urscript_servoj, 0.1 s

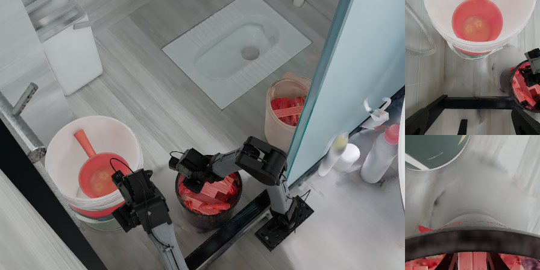R joints 21 107 45 -3 -1 -1, 342 -83 160, 39 17 -90, 38 -92 -1, 32. L joints -15 77 98 -84 -8 -14, 273 167 506, 49 1 -87, 1 -100 0, 92. Camera -224 349 1874, 35 -31 -89, -66 -75 0
servoj([0.3726, 1.8663, 0.7848, -0.0480, -0.0182, -0.0139]) # right
rq_move(167) # right
servoj([-0.2664, 1.3382, 1.7172, -1.4616, -0.1344, -0.2431]) # left
rq_move(0) # left

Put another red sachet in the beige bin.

servoj([0.3731, 1.7590, 0.7393, -0.0545, -0.0107, -0.0195]) # right
rq_move(197) # right
